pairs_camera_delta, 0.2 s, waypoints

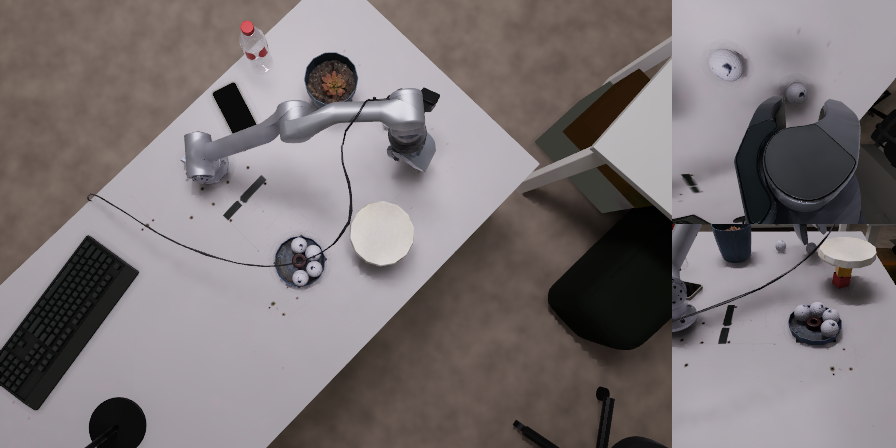R 192 -183 1267, 15 15 98, 87 44 -20, 59. Camera 1324, 0 -7 -100

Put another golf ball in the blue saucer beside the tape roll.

position x=+0 y=+2 z=+7 grip=+1
